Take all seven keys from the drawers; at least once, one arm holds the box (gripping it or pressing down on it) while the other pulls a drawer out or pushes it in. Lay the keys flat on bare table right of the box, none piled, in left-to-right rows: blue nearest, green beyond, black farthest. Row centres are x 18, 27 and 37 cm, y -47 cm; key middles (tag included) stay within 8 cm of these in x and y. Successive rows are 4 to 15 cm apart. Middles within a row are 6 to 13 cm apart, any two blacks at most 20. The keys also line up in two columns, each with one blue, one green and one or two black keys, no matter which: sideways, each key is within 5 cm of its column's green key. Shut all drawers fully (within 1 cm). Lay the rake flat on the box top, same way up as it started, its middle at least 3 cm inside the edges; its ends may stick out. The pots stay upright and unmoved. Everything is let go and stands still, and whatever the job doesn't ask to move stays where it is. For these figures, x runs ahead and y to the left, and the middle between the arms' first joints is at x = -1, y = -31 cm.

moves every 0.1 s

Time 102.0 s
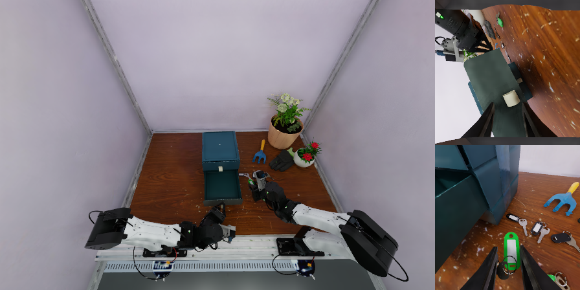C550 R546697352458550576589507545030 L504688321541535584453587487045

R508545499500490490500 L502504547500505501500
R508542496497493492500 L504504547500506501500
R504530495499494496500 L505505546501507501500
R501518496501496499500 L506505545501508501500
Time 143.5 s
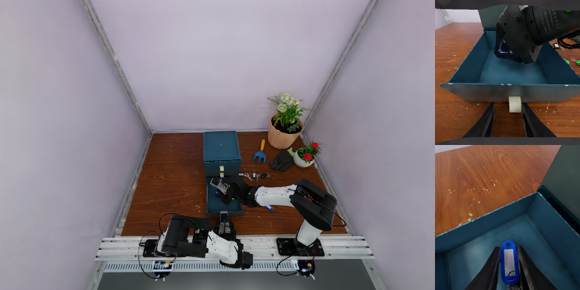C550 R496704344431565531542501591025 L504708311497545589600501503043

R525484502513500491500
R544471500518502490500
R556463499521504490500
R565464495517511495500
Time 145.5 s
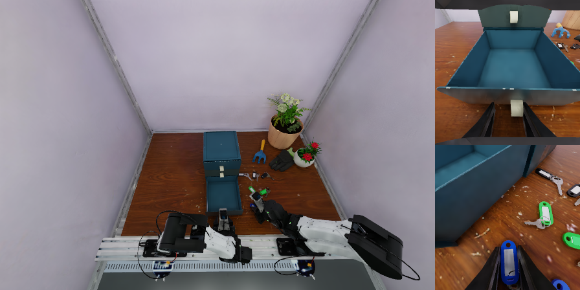C550 R545713329451565558576499565025 L503709316495546588600501505043

R499498502502501503500 L503496553
R499497502502501503500 L506496555503503500500
R499498501 L509495556504504501500
R499498501 L509495556504504501500
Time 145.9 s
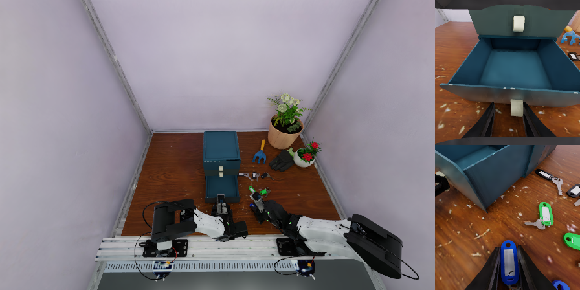C550 R545713329451564559576499565025 L501709332494547588600501506044

R499498501 L509495557503504501500
R499498501 L509495557502504500500
R499498501 L510495557502504499500
R499498501 L509496548502504499500
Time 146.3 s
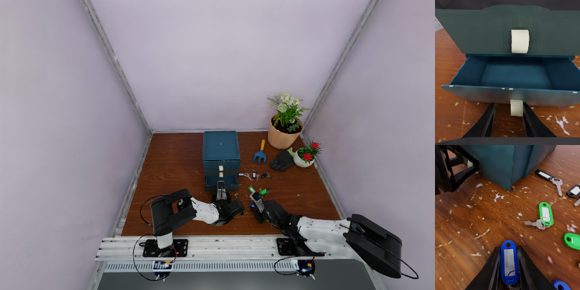C550 R545713329450563559576500565024 L501708347493547588600504506044

R499498501 L509497539503504498500
R500498501 L509497530502503498500
L510497526502503497500
L510498524502502497500
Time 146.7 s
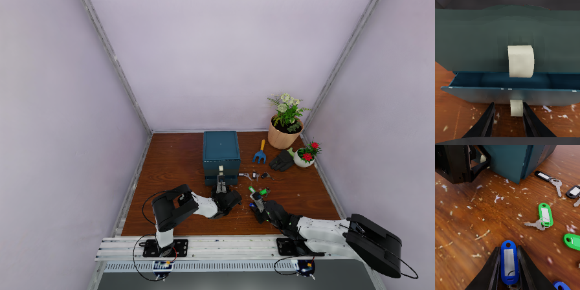C550 R545713329450563560577500564024 L500708357494546588600506504044

L509498524502502496500
L510497519502501496500
L510496514502501495500
L510496510502501495500
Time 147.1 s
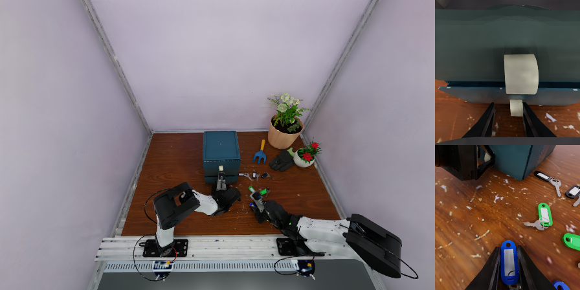C550 R545713329450563560577500564024 L501709360493546588600507504044

L509496509502501495500
L509496509502501494500
L509496509502501494500
L509496509502501494500
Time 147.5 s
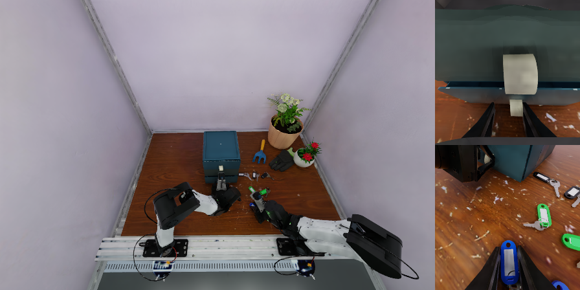C550 R545713330450562560577500564024 L501709360494547588600507503044

L509496509502501494500
L509496509503500494500
L509496509503500494500
L509496509503500494500
L509496509503500494500
L509496509503500494500
L509496509503500494500
L509495509503500494500
L509495509503500494500
L508495508502500495500
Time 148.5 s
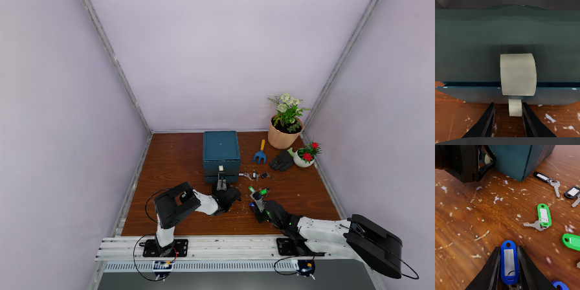C550 R545713330450562560577500564024 L501709360494547588600507503044

L507495508502500495500
L507495507502500495500
L507495507502500495500
L507495507502500495500
L507495507502500495500
L506496507502500495500
L507495507502500495500
L506496506502500495500
L506496505502500496500
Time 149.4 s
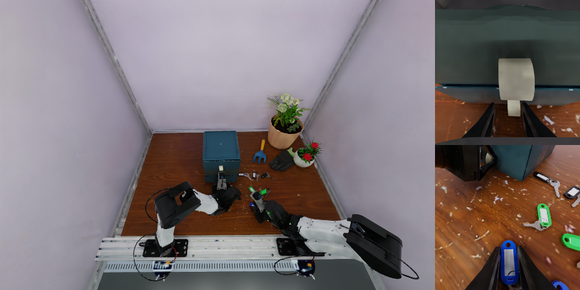C550 R545713330450562560577500564024 L501709361494546588600506503044

L506496505502500496500
L505496505502500496500
L505496505502500496500
L505496505502500496500
L505497505502500497500
L505497504502500497500
L504497504501501497500
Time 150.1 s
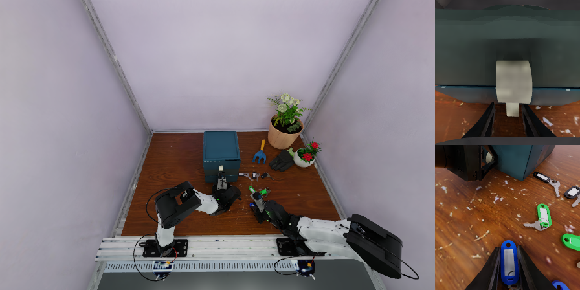C550 R545713330450562560577500564024 L502709361495546589600504503044

L503497503
L503497503
L503497502
L503497502
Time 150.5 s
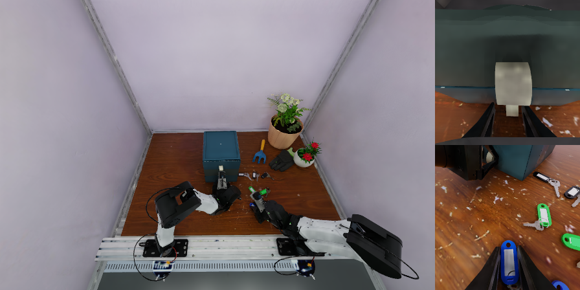C550 R545713330450562560577500564024 L502709362495546589600504503044

R500500500500500500514 L504495491
R500500500500500500513 L504493480
R500500500500500500508 L504490467
L502486457
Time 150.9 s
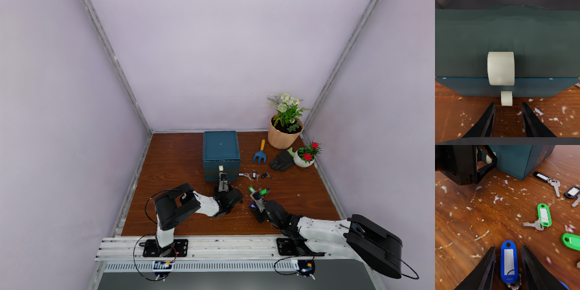C550 R545713330450562560577500564037 L504708358498546589600503501044

R500494500 L496485450
R500487500 L490488448501496501500
R499481500 L486494463501495502500
R498479501 L484496481501495502500
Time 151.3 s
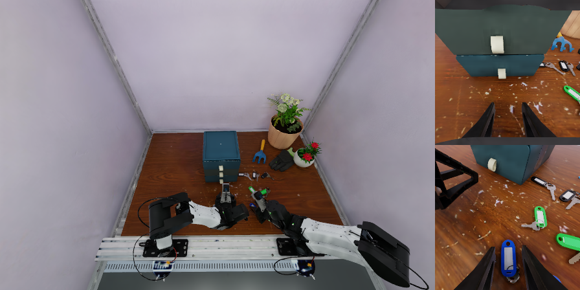C550 R546709329449561561577501564037 L507705342500547588600502499044

R507484507496506500500 L486495495502495501500
R517490512494512501500 L490492499503496500500
R537496524492524502500 L493492500503497500500
R552499535492532504500 L494491500503497500500
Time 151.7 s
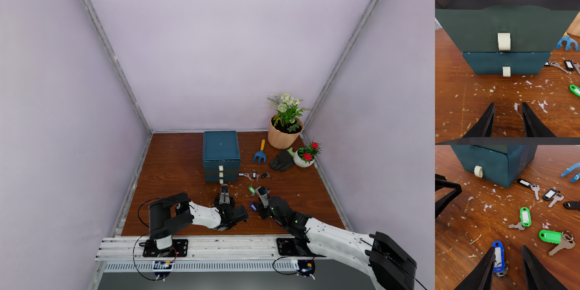C550 R550706332455562564583503555037 L505705341498547588600502501044

R553493549491536502519 L495492500503498500500
R545487557490535499519 L496492500502498500500
R528480568490531498510 L496492500
R520481573491528498500 L496492500
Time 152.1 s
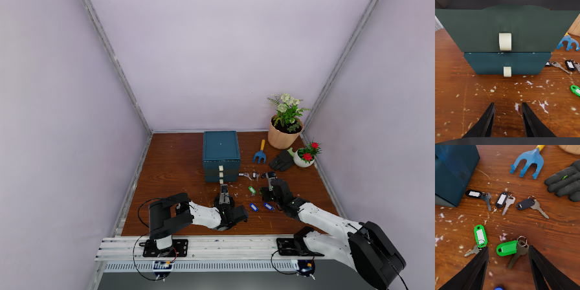C550 R567704352485572568599505515055 L505705341497547588600503502044

R517482575493527498500 L496492500
R515481577496526499500 L497492500503498499500
R514485578498525500500 L497492500503498499500
R515489577499525500500 L497492500503499499500
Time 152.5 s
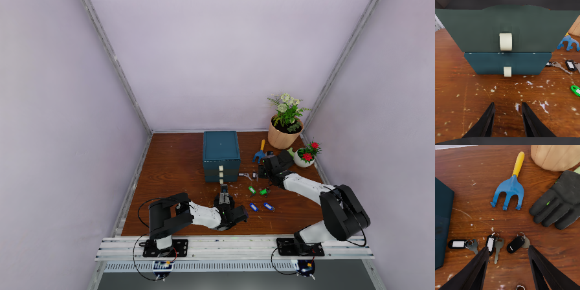C550 R569698377502574567599505490055 L505705341497547588600503502044

R515495576500522498500 L497492500
R515497576501518496500 L497492500
R513505570501513495500 L497492500
R511512564501509494500 L497492500
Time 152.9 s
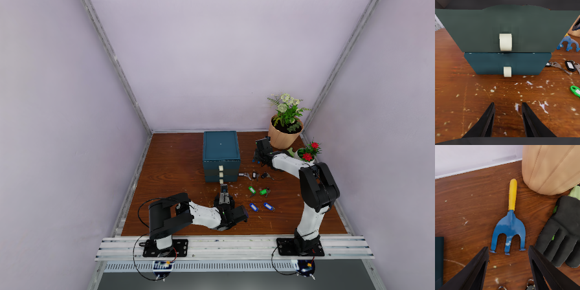C550 R571698402514573567597504475055 L505705341497547588600502502044

R512519546499506495500 L496492500
R514523533498505496500 L496492500
R514516517498504497500 L497493499
R512508510499503498500 L497495499
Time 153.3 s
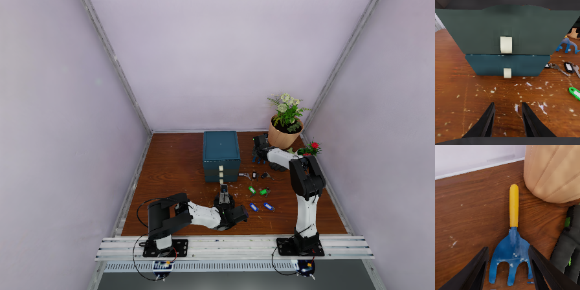C550 R572704411518573565596501471055 L505704341497546589600502502044

R509502506 L496496499
R507500506 L497496499
R507500506 L497496499
R507500506 L497496499
R507500506 L497496499
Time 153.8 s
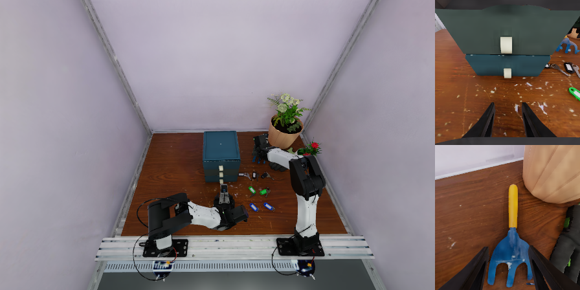C550 R573704412519573566596501471055 L505704341497546589600502502044

R506501505 L497497499
R504503503 L497497499
R502503501 L497498499
R501502500 L497499499
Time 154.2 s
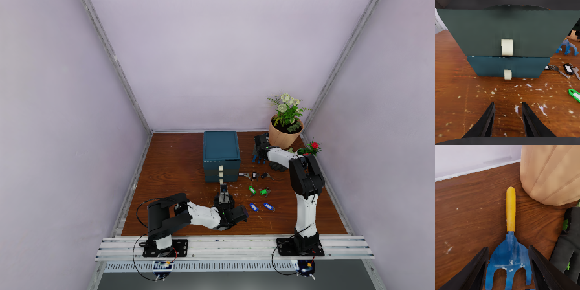C550 R574704413520573565595501470055 L505703342497545589600501503044

L497500499
L497500499
L497500499
L497500498
L497500498
L497500498
L497501499
R504504508 L497501499
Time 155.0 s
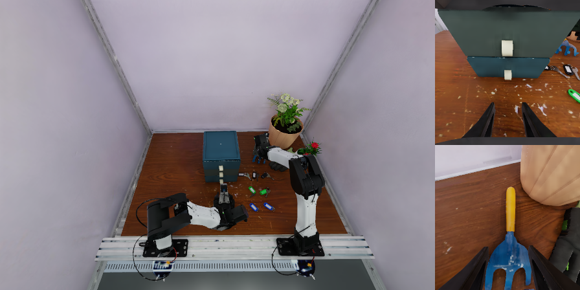C550 R574704413520573565595500470055 L505703342497545589600501503044

R508508517 L497501499
R511511524500501500500 L497501499
R512513525 L497501498
R506512519 L497501499
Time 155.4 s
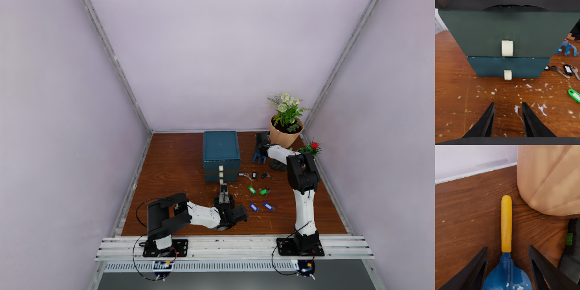C550 R579707420523572565594499467055 L505703342497545589600501503044

R502512513 L497501499
R497513507 L497501499
R495513505 L497501498
R495513506 L497501499
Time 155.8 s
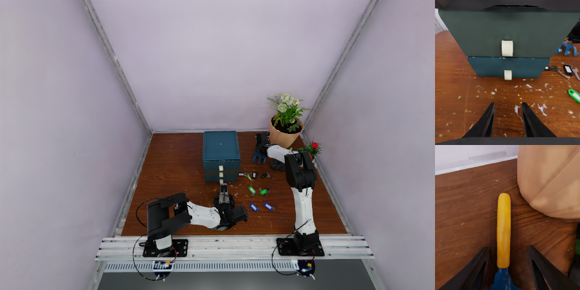C550 R580712422524574563595497467055 L505703342497544590600501503044

R496511507502498502500 L497501499
R496507506502499502500 L497501499
R496506504 L497501499
R497505502 L497501499
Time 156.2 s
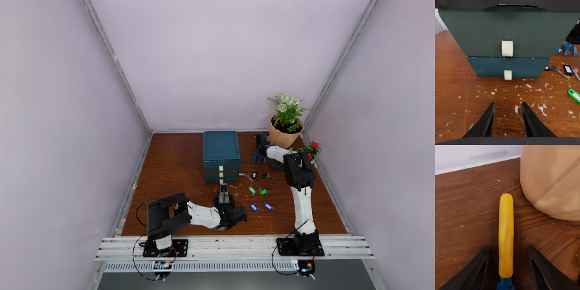C550 R580713423523573564595498468055 L505703342497544590600501503044

R497504501 L497501499
R497504501500499502491 L497501498
R497504501500499502491 L497501498
R497504501500499502482 L498501499
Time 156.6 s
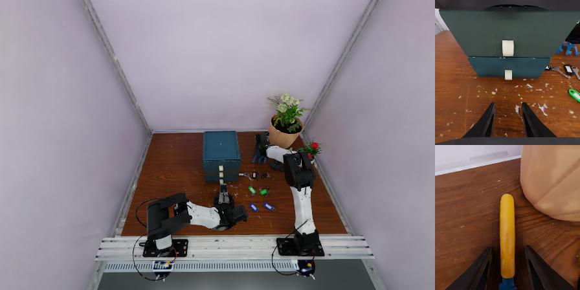C550 R580713423523573565595498468044 L504703342497544590600501503044

R497505500500499502482 L498501499
R497505500500499502482 L498501499
R497506499499499502482 L498501499
R496507498499499502483 L498501499
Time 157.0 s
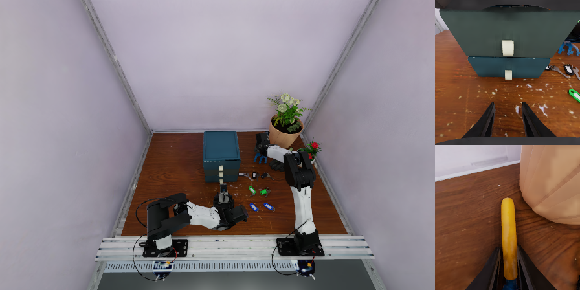C550 R580712425524571566595499468021 L504703342497544590600501503044

R496509496498499502484 L498501499
R496510496498499502487 L498501500
R496510495498499502492 L498501499
R496510495498499502492 L498501499
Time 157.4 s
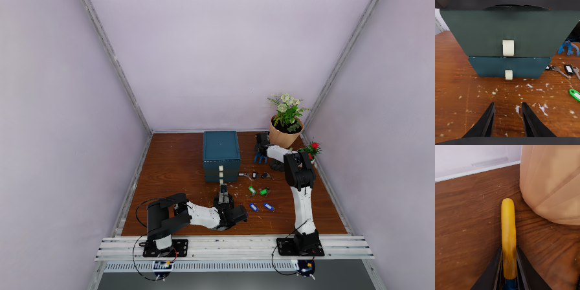C550 R580712425524571566595499468018 L504703342497544590600501503044

R496498495498499502492
R496487495498499502490
R496476495498499502490
R496466496498499502490
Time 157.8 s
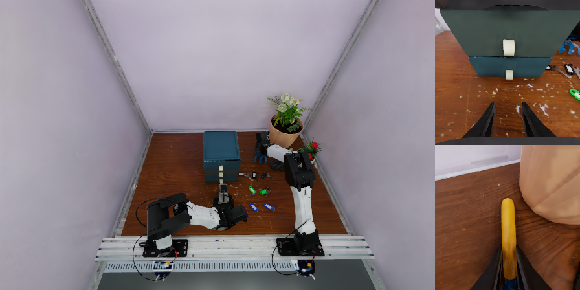C550 R580712424524572565595498468018 L504703341497544590600502503044

R496467497
R496469498502499502490
R496472499503499503490
R496473501504499503490
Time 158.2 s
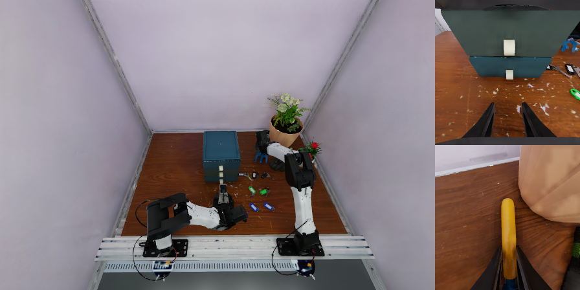C550 R580710423524575561595496468018 L504703341496544589600502503044

R496473502505499503490
R495472503506499503490
R496472503506499503490
R496472503506499503490
R496472503506499503490
R496472503506500503490
R496472503506500503490
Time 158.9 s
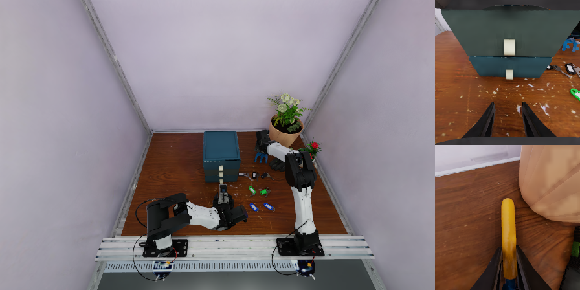C550 R580709423523575562595497469018 L504703341496544589600502503044

R497475503505500502490
R497482502504500502490
R497485501503500502490
R497485502503500502490
R497485502503500502490
R497485502503500502490
R497484502503500502490
R497484502504500502490
R497484502504500502490
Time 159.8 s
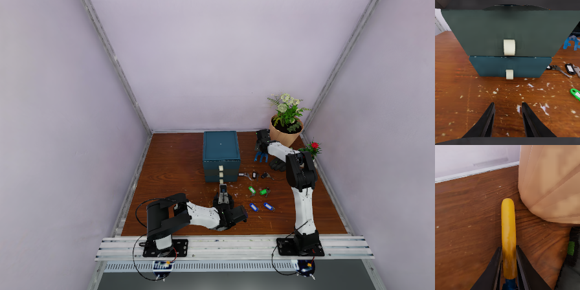C550 R580707423523575562595497469018 L504703341496544589600502503044

R497484502504500502490
R497486502503500502490
R497488502503500502490
R497488502503500502490
R498488502503500501490
R498488502503500501490
R498488502503500501490
R498488502503500501490
R498488502503500501490
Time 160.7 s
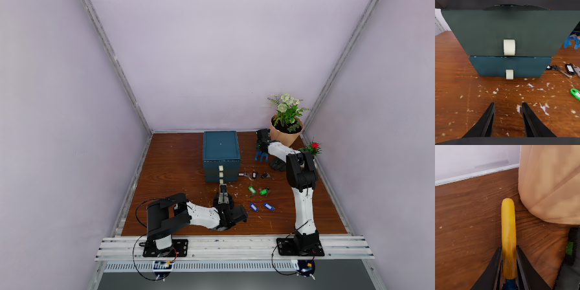C550 R580706423522574563595498469018 L504703341496544589600502503044

R498489502503500501490
R498491502
R498496501
R498499501
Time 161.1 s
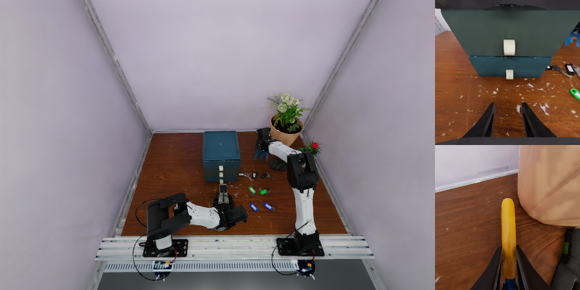C550 R580704424522573564595499469018 L504703341496544589600502503044

hold
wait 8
R494494496496493497490
R490489491492487494490
R477476486489476490490
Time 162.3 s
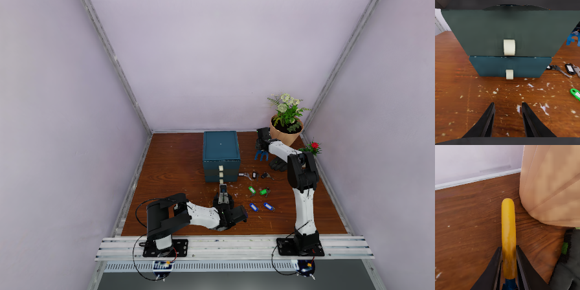C550 R579702423520575563596496473018 L504703341496544589600502503044

R466465482488468488490
R455454478490466491490
R450450474491468494490
R453449471493474499490
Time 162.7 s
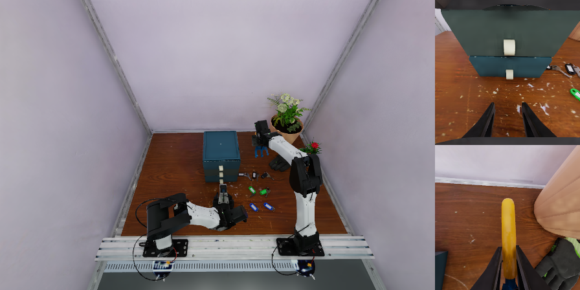C550 R565685420506576565600490502018 L504703341496544589600502503044

R457450471493478502490
R459452469493481504490
R459452469494482504490
R457455466494482505490
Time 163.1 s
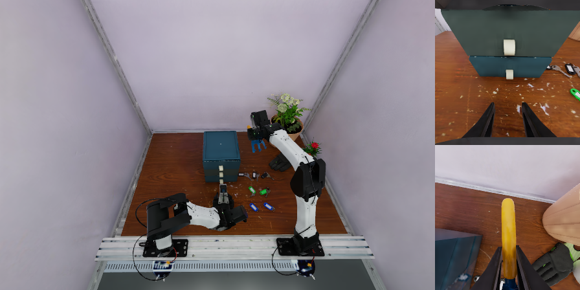C550 R551665416490575565598496520018 L504703341496544589600502503044

R455456464495481505490
R450464463495480504490
R445470463495478502490
R438483463495476500490
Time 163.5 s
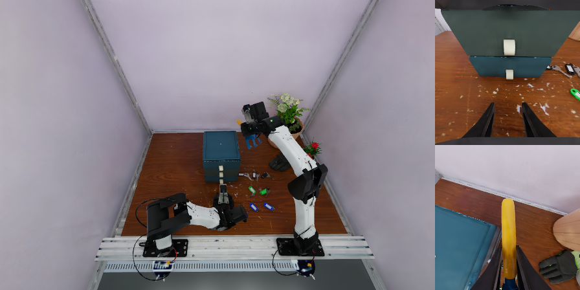C550 R535646407472571565593502537018 L504703341496544589600502503044

R433498465495474498490
R431522470493474495490
R431537474492474493490
R436535482496477494490
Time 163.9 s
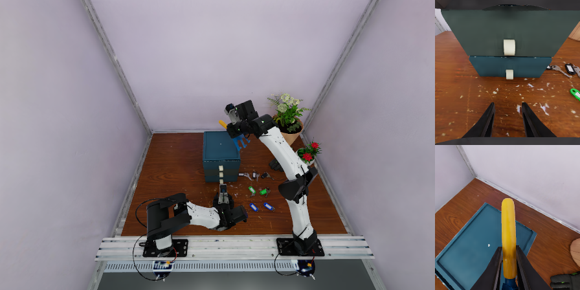C550 R515640399457569559582502557018 L504703341496544589600502503044

R441526488500480497490
R461531488498486496490
R478541488495490494490
R490544492494494494490
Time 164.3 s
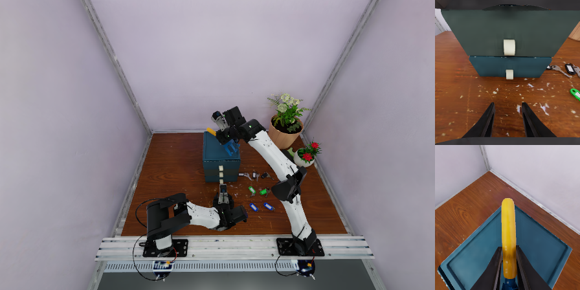C550 R501650394452572549573501569018 L504703341496544589600502503044

R495529496497496496490
R495508499502497501490
R496503499503497501490
R496507498502497501490
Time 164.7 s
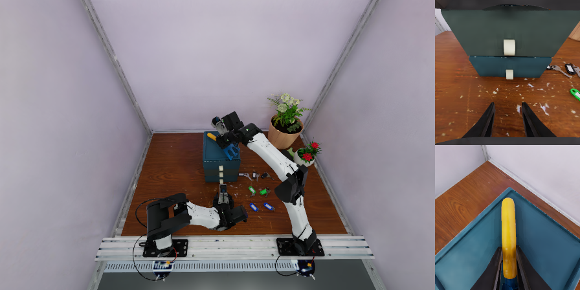C550 R501655394453574548572502569018 L504703341496544589600502503044

R495509500501497500490
R495509500501497500490
R496507499500497500490
R496507498500497499490
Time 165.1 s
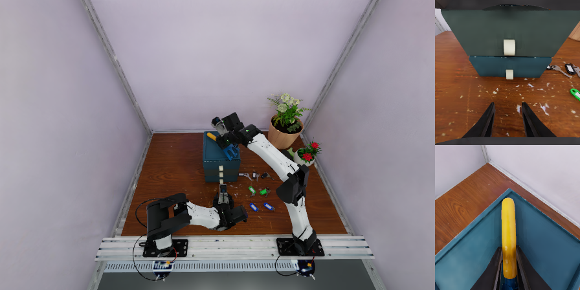C550 R501656394452573549572501569018 L504703341496544589600502503044

R496508498499497499490
R496508498499497499490
R496508498499497499490
R496508498499497499490
R496508498499497499490
R497508498
R497508498
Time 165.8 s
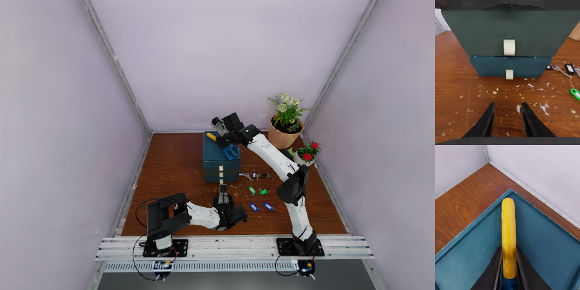C550 R500656394451573549571501570018 L504703341496544589600502503044

R497507498
R497507498
R497507498
R497507498
R497507498
R497507498
R498507498
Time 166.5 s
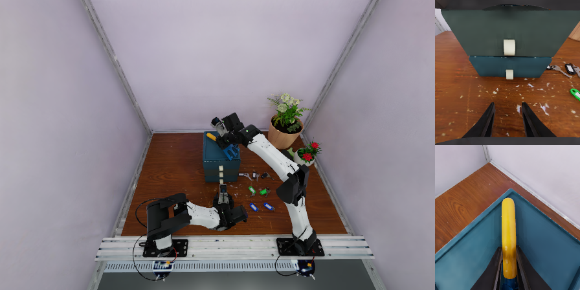C550 R500656394451573549571500570018 L504703341496544589600502503044

R498506498
R498506499
R498506499
R498506498
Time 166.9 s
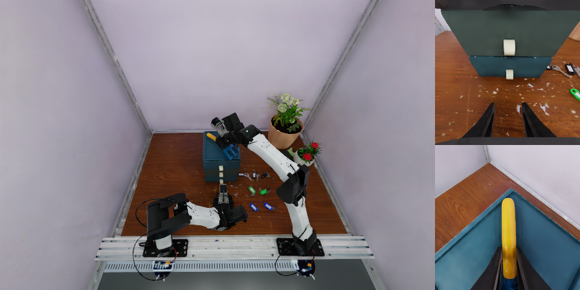C550 R500656394451572549571500571018 L504703341496544589600502503044

R498506499498499500532
R498506499498499500532
R498506499498500499522
R500507500
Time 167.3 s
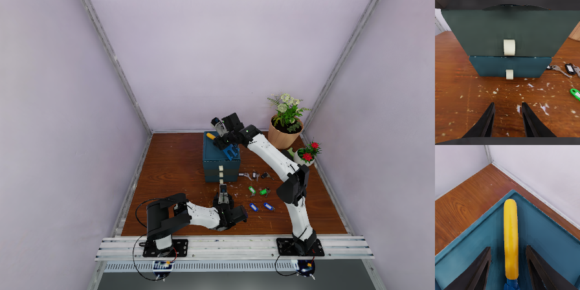C550 R499656394450572548570501572049 L504703341496544589600502503044

R501507500
R501507500
R502507501
R502507501
R505497498
R508488494
R513481490
